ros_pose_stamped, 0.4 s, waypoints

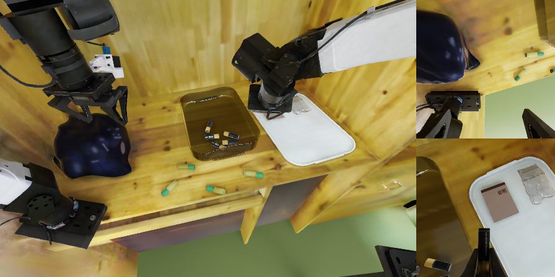R 346 -76 106, 62 -3 -79, -4 -100 0, 14. L 159 280 201, -1 0 -100, -1 -100 0, 85. Camera -77 -5 439, 64 17 -75, 17 -98 -7
right_pose: {position: {x: 0.3457, y: -0.0764, z: 0.1065}, orientation: {x: 0.945, y: -0.018, z: 0.327, w: 0.007}}
right_gripper: {position: 0.0136}
left_pose: {position: {x: 0.1588, y: 0.2796, z: 0.2010}, orientation: {x: 1.000, y: -0.003, z: -0.003, w: 0.001}}
left_gripper: {position: 0.0852}

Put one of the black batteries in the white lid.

right_pose: {position: {x: 0.3403, y: -0.1285, z: 0.0823}, orientation: {x: 0.940, y: -0.003, z: 0.340, w: -0.002}}
right_gripper: {position: 0.0000}
left_pose: {position: {x: 0.1588, y: 0.2797, z: 0.2009}, orientation: {x: 1.000, y: -0.003, z: -0.003, w: 0.001}}
